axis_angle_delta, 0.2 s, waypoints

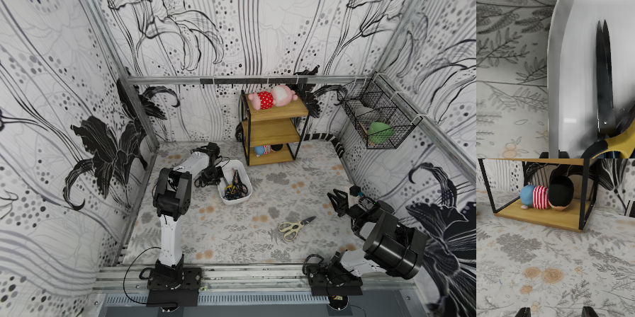R 293 -362 133, 87 47 -16, 48 -88 -2, 36. L 405 165 59, 7 -17 -98, 27 -94 19, 3. Camera -128 62 893, 64 -1 -77, -1 -100 -1

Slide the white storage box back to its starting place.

right position: 0.0 0.0 0.0; rotation: 0.69 0.72 0.01 0.1; gripper: 3.6
left position: 0.5 0.3 -0.4; rotation: -0.97 -0.25 0.01 0.7; gripper: 0.0
